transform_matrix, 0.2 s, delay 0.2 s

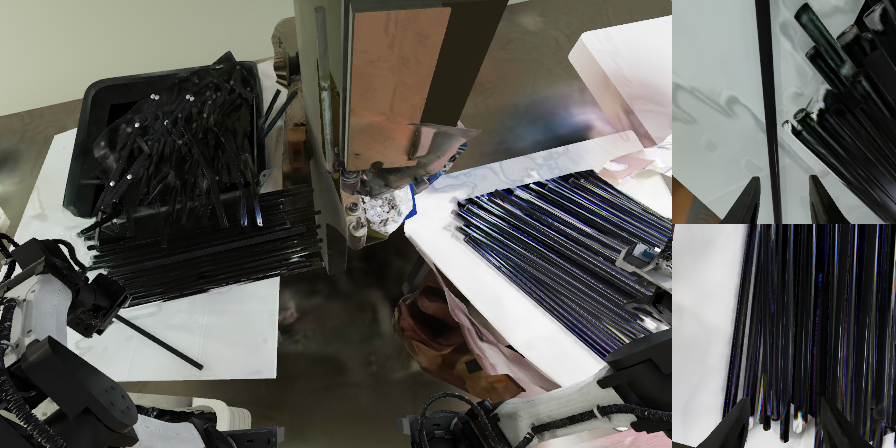R 205 -549 139, 29 18 -94, 73 -68 10, 50. L 270 443 51, 10 9 -99, 83 -55 3, 35. Camera 54 12 798, 45 -3 -89, -7 -100 0
right matrix: 0.618 0.729 0.293 0.205 0.712 -0.677 0.184 -0.549 0.332 0.095 -0.938 0.139; gripper: 0.050
left matrix: 0.543 0.834 0.098 0.270 0.829 -0.551 0.094 0.443 0.132 0.030 -0.991 0.051; gripper: 0.035

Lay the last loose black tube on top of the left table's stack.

right matrix: 0.619 0.729 0.292 0.205 0.712 -0.678 0.184 -0.549 0.332 0.094 -0.939 0.139
left matrix: 0.530 0.846 0.053 0.255 0.843 -0.533 0.078 0.440 0.094 0.003 -0.996 0.007
